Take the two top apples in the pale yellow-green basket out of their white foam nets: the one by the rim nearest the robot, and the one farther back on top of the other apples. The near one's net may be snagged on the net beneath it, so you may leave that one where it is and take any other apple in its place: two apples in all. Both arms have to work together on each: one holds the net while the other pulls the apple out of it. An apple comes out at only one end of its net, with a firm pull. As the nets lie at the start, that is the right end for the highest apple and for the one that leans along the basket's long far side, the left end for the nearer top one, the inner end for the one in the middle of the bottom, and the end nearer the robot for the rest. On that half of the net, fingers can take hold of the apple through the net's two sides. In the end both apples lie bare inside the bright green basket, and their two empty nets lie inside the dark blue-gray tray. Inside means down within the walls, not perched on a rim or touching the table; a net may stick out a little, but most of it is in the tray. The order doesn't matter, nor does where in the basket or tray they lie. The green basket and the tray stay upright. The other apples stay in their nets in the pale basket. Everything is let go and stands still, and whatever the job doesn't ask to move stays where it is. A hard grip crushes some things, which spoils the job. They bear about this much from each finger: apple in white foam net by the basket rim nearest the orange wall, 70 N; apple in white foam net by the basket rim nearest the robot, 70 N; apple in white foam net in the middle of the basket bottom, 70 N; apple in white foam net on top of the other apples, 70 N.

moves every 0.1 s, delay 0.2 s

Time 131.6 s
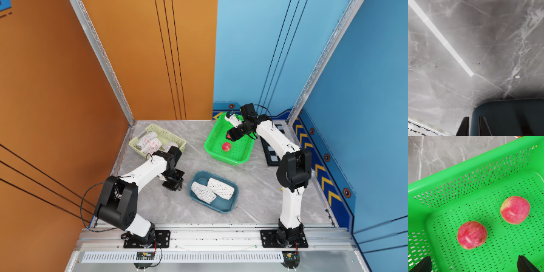C549 R539681408464583544575498566078 L471708339522597491550497586010

L517507491495499499500
L517506491495498499500
L518503494496498499500
L518501495497498499500
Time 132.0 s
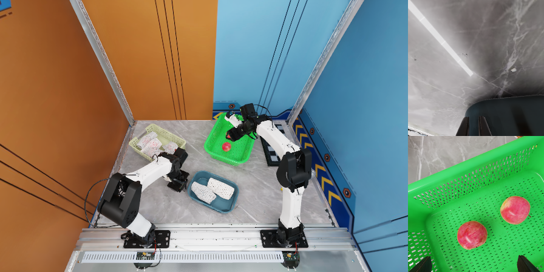C549 R539681408464583544575498566078 L477710339523597491552496585010

L517501495497498499500
L511501495496498499500
L505502495496498499500
L492498495496498499500
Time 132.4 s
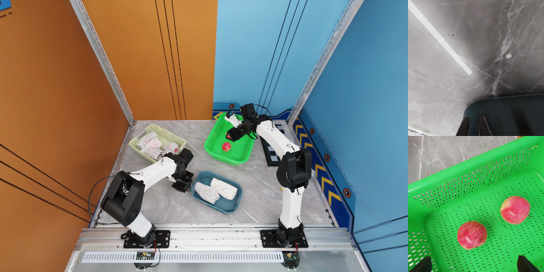C549 R539681408464583544575498566078 L482710339523597491551496586010

L482494493496499499500
L475482492496500500500
L472470489496501500500
L477454487497502499540
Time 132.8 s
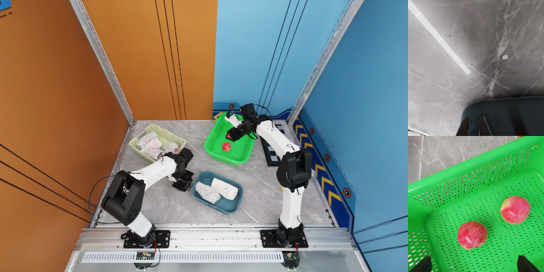C549 R539681408464583544575498566078 L482710340523597492550496587010

L482445486498503499540
L487447483497503499540
L489453479495503500531
L490467477494502500522
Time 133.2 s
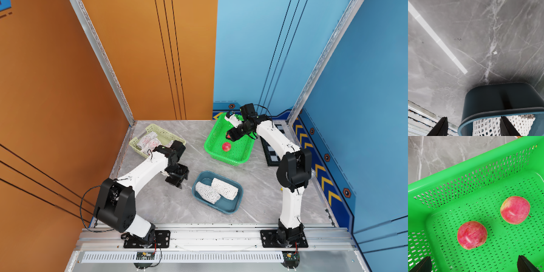C549 R539681408464583544575498566078 L475696342525597496549491587054

L490475478494501500507
L492489481493501501500
L494497486492501501500
L496504489492501501500
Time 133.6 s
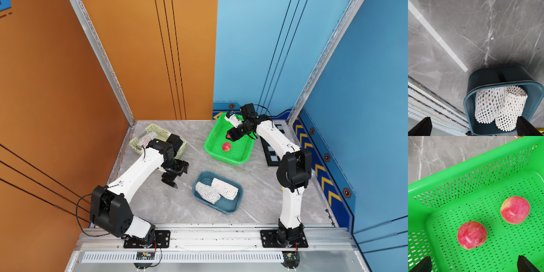C549 R539681408464583544575498566078 L474685340525597496550491586080

L497505491492501501500
L497504492493501500500
L497502492495501500500
L497501492495500500500
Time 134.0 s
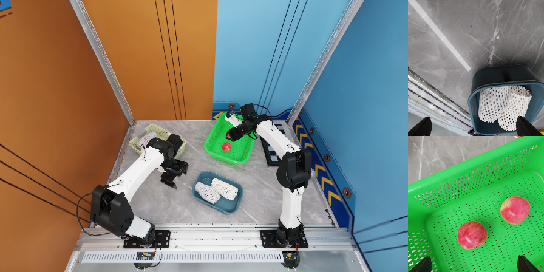C549 R539681408464583544575498566078 L474685339523597492550495586080

L497500491495500500500
L498500491495500499500
L498500491495500499500
L498500492496500499500
L497500492496500499500
L498500492496500499500
L498500492496500499500
L498500492496500499500
L498500492496500499500
L498500492496500499500
L498500492496501500500
L498501493497501500500
L498501495
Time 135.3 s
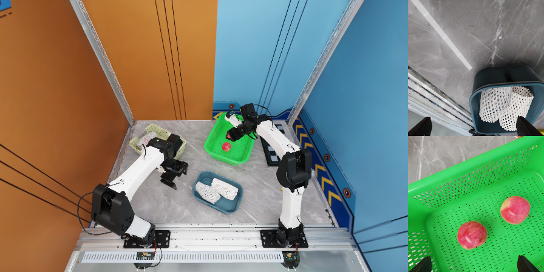C549 R539681408464583544575498566078 L473686338524597491550496587080

L499501497
L499501497
L499501497
L499501497
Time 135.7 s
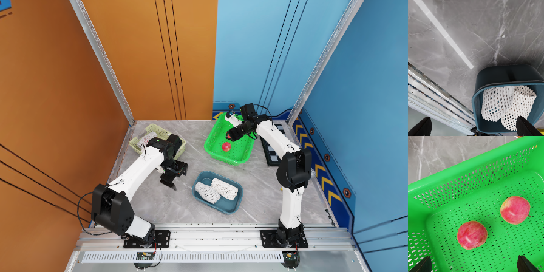C549 R539681408464583544575498566078 L473685338524597490550497586080

L499501497
L499501497
L499501497
